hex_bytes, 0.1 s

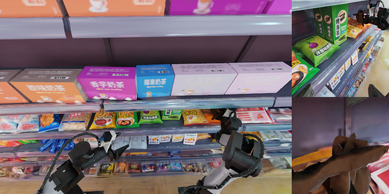R 526 635 496, 33 -2 94, 94 0 -33, 12. L -115 572 249, 78 19 60, 61 -1 -79, 75. Camera 731, 0 73 69, 100 0 0

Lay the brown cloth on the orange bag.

8037F58187FE7E0803EC6800800800800800800325
